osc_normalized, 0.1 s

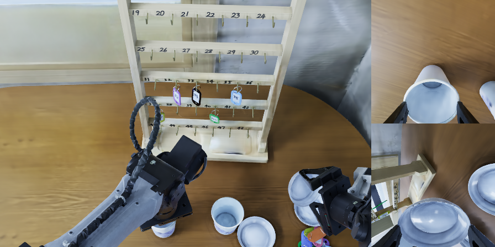R 336 -238 121, 63 43 -64, -55 -34 -76, 80. L 294 62 95, 14 7 -99, 35 -94 -1, 59. Camera -2 -2 947, 51 2 -86, 1 -100 -2

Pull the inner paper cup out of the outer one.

[0.000, 0.000, 0.000, 0.000, 0.000, 0.000, -0.61, -0.002, 0.003, -0.013, 0.000, 0.000, 0.000, -0.26]
